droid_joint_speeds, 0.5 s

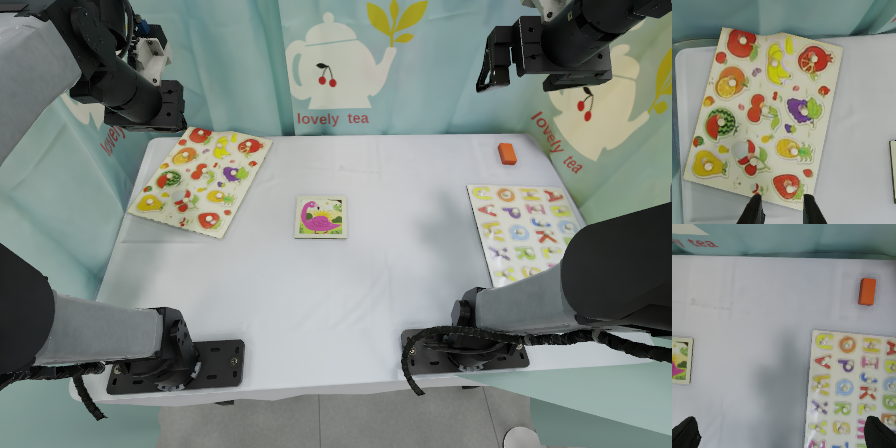R joints -13 78 99 -84 -7 -12, 279 -274 313, 47 1 -88, 1 -100 -1, 93. L joints 2 78 72 -54 5 6, 335 230 211, 51 -6 -86, -10 -100 1, 24. Camera -104 3 580, 54 -6 -84, -6 -100 3

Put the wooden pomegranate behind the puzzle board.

[0.00, 0.00, 0.00, 0.00, 0.00, 0.00, 0.00, -0.12, 0.22, -0.25, 0.57, -0.03, -0.05, 0.74]
